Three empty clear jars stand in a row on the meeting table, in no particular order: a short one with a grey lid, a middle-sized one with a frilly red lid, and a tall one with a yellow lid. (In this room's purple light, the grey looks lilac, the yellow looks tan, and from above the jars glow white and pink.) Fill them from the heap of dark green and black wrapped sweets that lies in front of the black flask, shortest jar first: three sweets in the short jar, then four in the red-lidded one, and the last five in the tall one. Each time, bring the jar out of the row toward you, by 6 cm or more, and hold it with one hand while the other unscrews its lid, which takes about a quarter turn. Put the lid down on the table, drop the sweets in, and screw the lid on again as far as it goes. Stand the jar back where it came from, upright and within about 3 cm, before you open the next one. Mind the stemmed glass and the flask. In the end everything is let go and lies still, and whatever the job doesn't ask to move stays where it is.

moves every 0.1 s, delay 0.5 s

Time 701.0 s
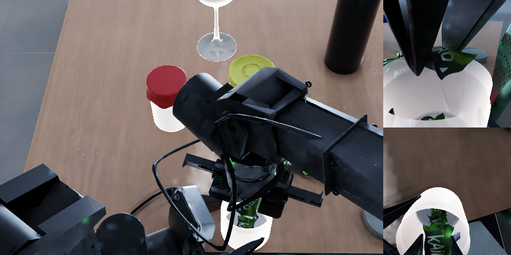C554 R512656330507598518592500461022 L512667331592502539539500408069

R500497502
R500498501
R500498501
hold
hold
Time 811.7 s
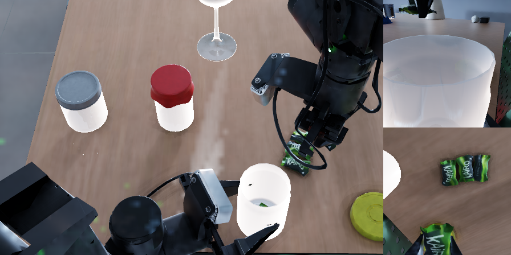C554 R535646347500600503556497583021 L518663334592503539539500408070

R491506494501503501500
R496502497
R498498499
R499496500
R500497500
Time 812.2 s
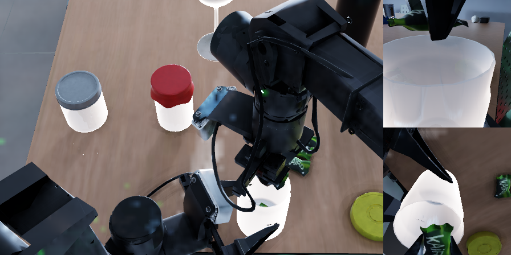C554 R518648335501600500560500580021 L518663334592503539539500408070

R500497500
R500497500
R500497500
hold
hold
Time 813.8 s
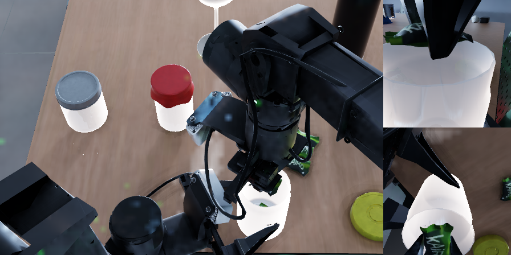C554 R517649334500600501561499579023 L518663334592503539539500408070

R500503500
R500503500
R504495505500504500500
R507487509501508501500
R517488523505525503500
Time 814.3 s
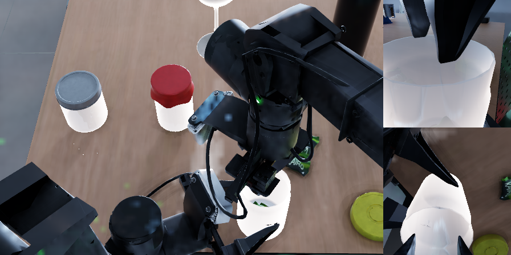C554 R517648334500600502561499579036 L518663334592503539539500408070

R525494534507540504500
R530502544510552505500
R530505547511556506500
R524506539510548506500
R518505532509539505500
R511505521506525503500
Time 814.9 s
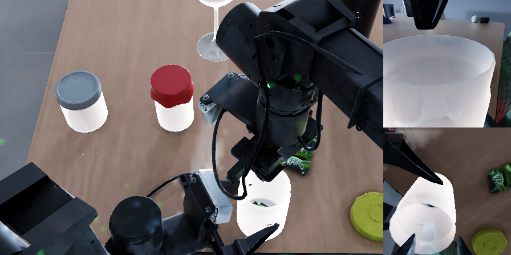C554 R523646341498600505580498560036 L518663334592503539539500408070

R507504515504517501500
R504502509502508500500
R502501506502504500500
R502499504
R501499503
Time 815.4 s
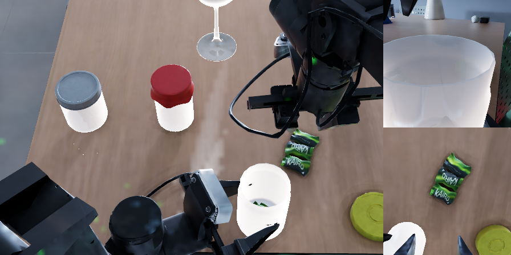C554 R534648357501598520600500495036 L518663334592503539539500408070

R501498503
R501498503
R501498502
R501498502
hold
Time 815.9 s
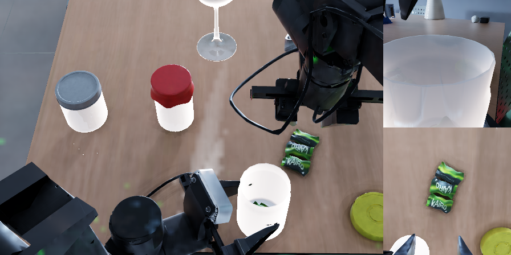C554 R535649358502598520600500490036 L518663334592503539539500408070

hold
hold
hold
hold
hold
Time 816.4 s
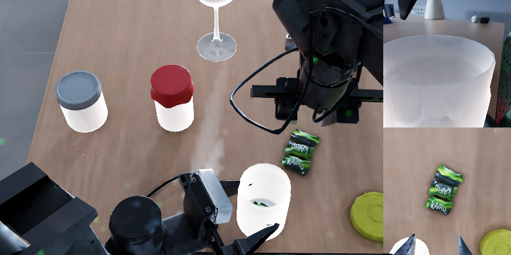C554 R535649358502598521599500490036 L518663334592503539539500408070

R498513499497506503514
R496525498494512506514
R495544497490514506517
R494557497487514505511
R496555497487510503506
R496545497490506501500
R497531498493502500500
R497524498494501499500
R498517497496500500500
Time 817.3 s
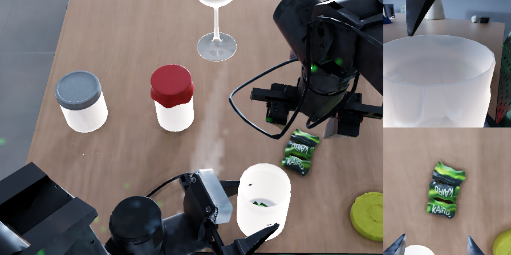C554 R534661358500599513597504474058 L518663334592503539539500408070

R499513496496500500500
R499509496
R499506497
R499505496
R499505496
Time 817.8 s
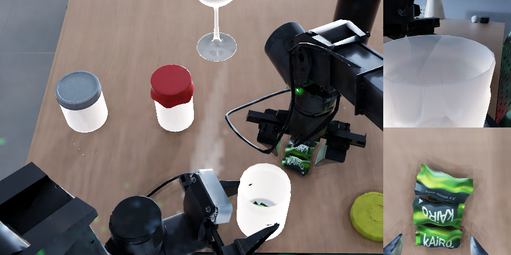C554 R534674358500600503595501469058 L518663334592503539539500408070

R499505496498500500494
R499505496498500500494
R500504496498500500489
R500503497498499500489
R500502498499500500489
R500501499499500500489
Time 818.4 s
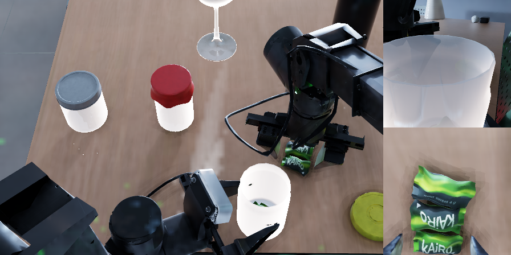C554 R534676358500600503595501469055 L518663334592503539539500408070

R500501499499500500494
R500501499499500500494
R500501499500500500494
R500501499500500500504
hold
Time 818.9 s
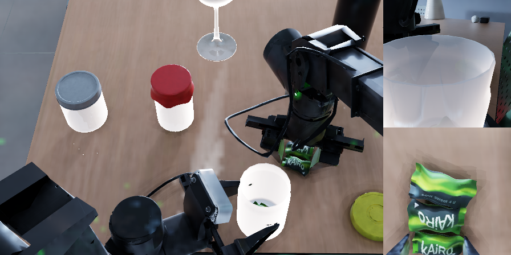C554 R533676357500600501595501468045 L518663334592503539539500408070

hold
R499486498500499500500
R499470497501498500500
R496445493504495501500
R494426490507492503500
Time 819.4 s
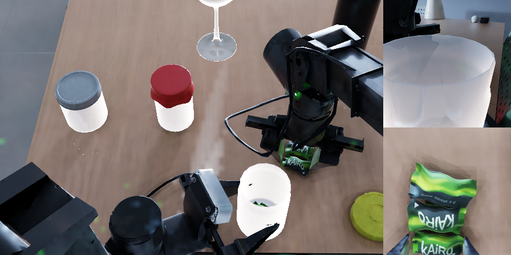C554 R533676357500600501595501468045 L518663334592503539539500408070

R488427482507491502500
R485439475504491501500
R480464465499492499500
R478479460497494497500
R478494463497495498500
R481504468498497498500
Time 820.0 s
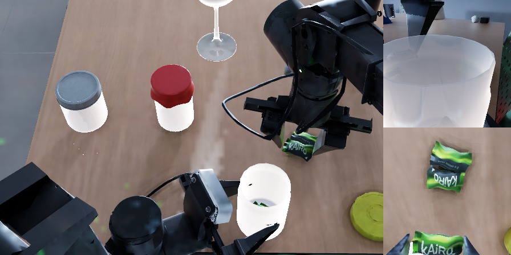C554 R531654354497600506597504475045 L518663334592503539539500408070

R488507482
R492504493
R496499501503501501500
R498495503503500501500
R499494504503500501500
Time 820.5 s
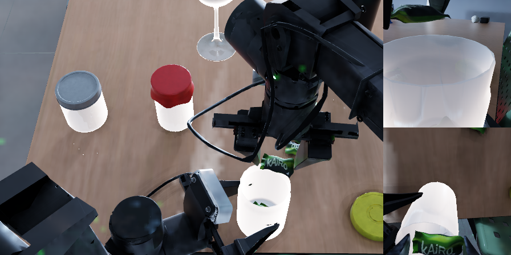C554 R520648335501600498599499487045 L518663334592503539539500408070

R499495503503500501500
R499495503503500501500
R499495503
R500495503
R500497502
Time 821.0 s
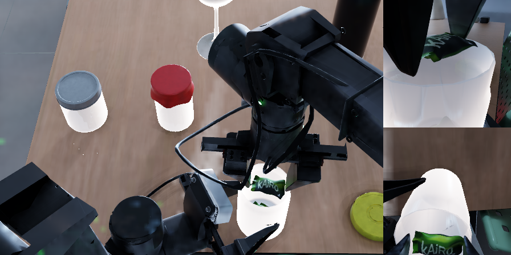C554 R518650333501600498599499487045 L518663334592503539539500408070

R500498502
hold
hold
hold
hold
R500500500500500500514
